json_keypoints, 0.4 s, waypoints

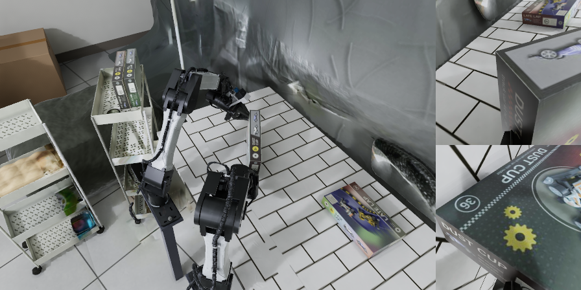R 318 72 77, 80 48 -36, 18 39 90, 0. L 445 278 117, 50 -82 -29, -87 -48 -13, 0. Camera -142 -441 930, 36 59 -72, 85 -52 0
{"right": {"points": [222.2, 13.6, 121.2, 315.9, 67.9, 68.4, 319.5, 75.6, 86.5]}, "left": {"points": [385.4, 376.4, 152.1, 436.3, 273.4, 115.8, 453.6, 283.0, 118.4]}}

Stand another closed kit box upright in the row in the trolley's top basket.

{"right": {"points": [229.3, 19.7, 110.9, 330.4, 75.6, 77.2, 331.6, 81.4, 96.3]}, "left": {"points": [374.9, 365.1, 88.9, 420.5, 257.0, 61.6, 438.1, 266.5, 60.5]}}
